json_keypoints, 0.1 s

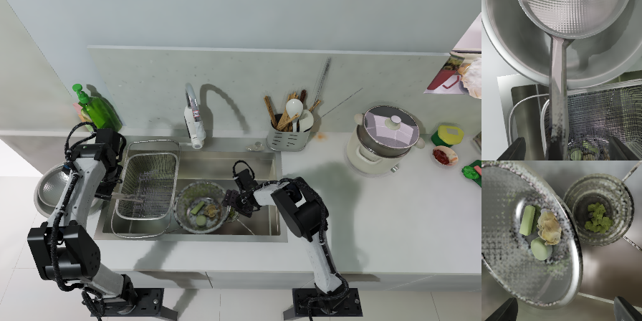R 351 -4 140, 12 47 -88, -21 -85 -48, 78. L 314 396 390, 9 39 -92, 99 -14 4, 68. Camera -91 -20 1217, 52 -2 -85, 0 -100 2
{"right": {"points": [336.9, -60.6, 245.1, 361.2, 37.6, 163.8, 340.7, -46.1, 116.3]}, "left": {"points": [303.0, 349.5, 500.0, 357.4, 390.1, 391.7, 270.2, 402.5, 388.4]}}

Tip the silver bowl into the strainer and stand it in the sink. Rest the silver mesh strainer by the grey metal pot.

{"right": {"points": [335.0, -60.5, 241.5, 358.0, 37.5, 159.9, 337.4, -45.9, 112.7]}, "left": {"points": [300.4, 349.5, 498.5, 352.7, 391.3, 389.5, 265.1, 403.4, 388.0]}}
